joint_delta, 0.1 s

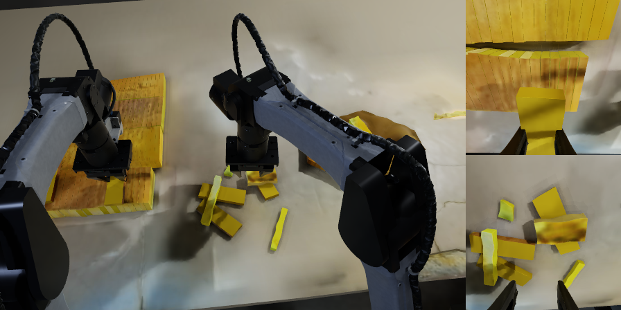R joints 28 122 108 -77 0 36, 360 -56 94, -2 -1 -100, -13 -99 1, 42. L joints -4 115 99 -75 0 0, 379 226 100, -2 0 -100, -6 -100 0, 29. Camera 23 22 707, 53 -6 -84, -12 -99 0

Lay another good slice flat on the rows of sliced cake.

R541514534492499605499 L549523550483500562498
